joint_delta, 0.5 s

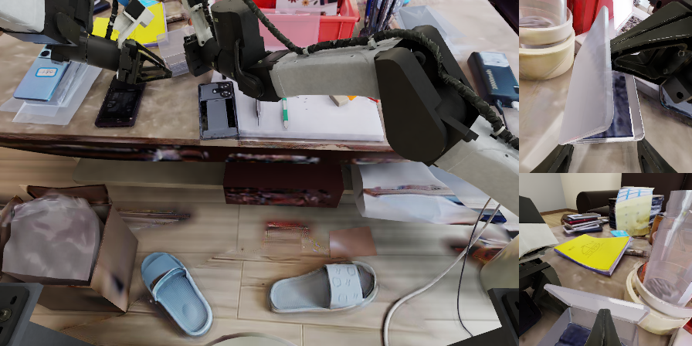R joints 48 170 142 19 6 1, 520 157 67, 73 66 -16, 67 -74 -1, 1. L joints -5 134 85 -6 56 32, 487 214 22, 23 -86 -46, -88 -39 28, 61. Camera -86 4 417, 60 1 -80, 1 -100 0

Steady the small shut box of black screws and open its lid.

R496508514524498492499 L495500495541440607489
